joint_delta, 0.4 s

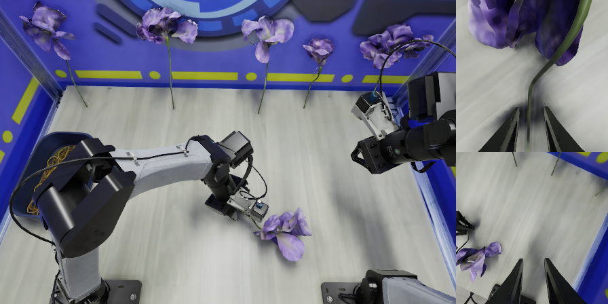R joints -1 71 69 -65 -10 -23, 275 -283 197, 38 17 -91, 42 -91 0, 33. L joints -47 116 74 -44 26 75, 201 -16 15, -27 -34 -90, -83 56 3, 38. Camera -11 5 702, 50 1 -87, 1 -100 0

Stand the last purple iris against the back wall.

R500500500500500500501 L501527508500487491462
